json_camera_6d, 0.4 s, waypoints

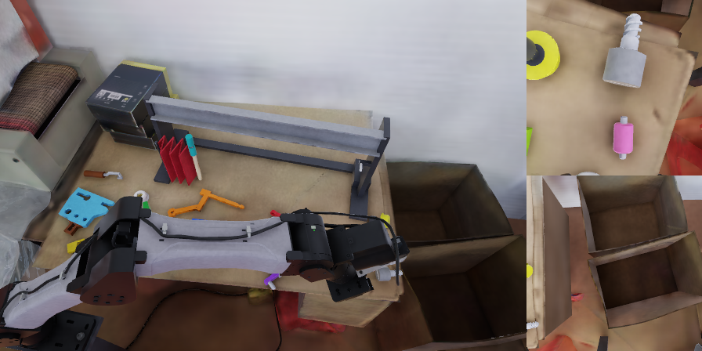R 451 7 439, 8 10 99, 99 12 -9, 92. L 174 191 631, 47 38 80, 24 82 -53, 47. Camera 673, 0 -58 -81
{"right": {"position": [0.451, 0.007, 0.439], "rotation": [0.125, -0.988, 0.087, 0.989, 0.117, -0.091], "gripper": 0.092}, "left": {"position": [0.174, 0.191, 0.631], "rotation": [0.850, -0.438, -0.292, 0.240, 0.816, -0.526], "gripper": 0.047}}

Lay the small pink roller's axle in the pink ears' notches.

{"right": {"position": [0.451, 0.007, 0.439], "rotation": [0.125, -0.988, 0.087, 0.989, 0.117, -0.091], "gripper": 0.092}, "left": {"position": [0.177, 0.196, 0.628], "rotation": [0.860, -0.427, -0.279, 0.213, 0.798, -0.563], "gripper": 0.046}}
